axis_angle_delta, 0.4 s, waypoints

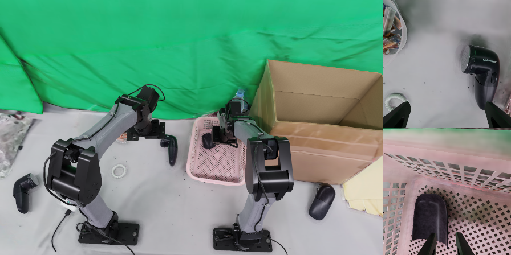R 385 -146 44, 30 27 -91, 12 -96 -25, 25. L 332 126 125, 17 -4 -98, 7 -100 5, 92. Camera -109 -40 877, 55 0 -84, 4 -100 2

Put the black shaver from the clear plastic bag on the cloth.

right position: -0.4 0.4 -1.6; rotation: -0.02 0.98 -0.20 1.9; gripper: 2.4
left position: -3.4 6.0 1.2; rotation: 0.11 0.95 -0.30 1.1; gripper: 9.2
